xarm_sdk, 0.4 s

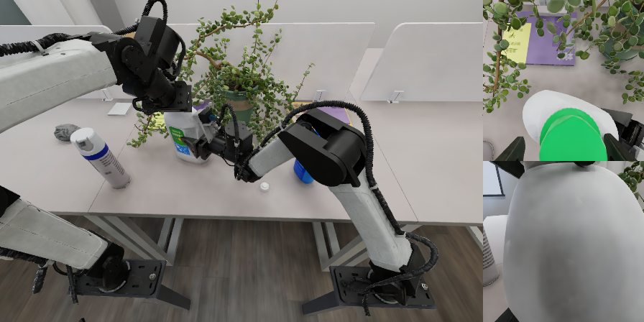R 385 185 120, 47 88 4, 88 -47 0, 63. L 378 205 225, 62 5 -79, 7 -100 -1, 70. Camera -86 2 548, 64 3 -77, 3 -100 -1
right.set_servo_cartesian([385.2, 185.5, 119.9, -1.8, -87.7, -116.0])
right.set_gripper_position(569)
left.set_servo_cartesian([378.3, 204.9, 225.0, -178.9, -38.2, 3.2])
left.set_gripper_position(635)

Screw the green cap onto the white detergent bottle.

right.set_servo_cartesian([385.0, 185.6, 119.9, 0.3, -87.7, -118.1])
right.set_gripper_position(202)
left.set_servo_cartesian([388.0, 204.0, 234.0, -180.1, -42.3, 14.9])
left.set_gripper_position(631)
